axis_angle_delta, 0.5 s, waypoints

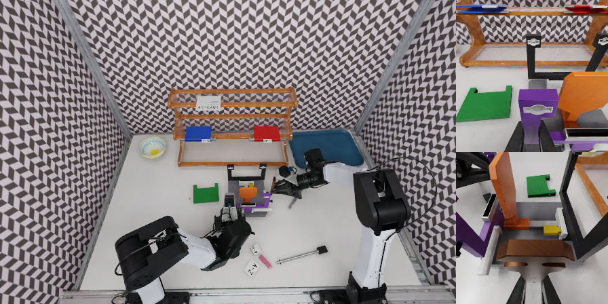R 370 -105 63, 1 87 -49, 100 -2 -1, 17. L 296 71 93, 97 -1 -26, -1 -100 0, 16. Camera -104 64 875, 64 1 -77, -1 -100 -2

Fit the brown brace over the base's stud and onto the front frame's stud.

right position: 0.1 0.4 -0.1; rotation: -0.74 -0.24 -0.63 0.4; gripper: 0.0
left position: 0.0 0.0 0.0; rotation: -0.87 -0.48 0.09 0.3; gripper: 0.0
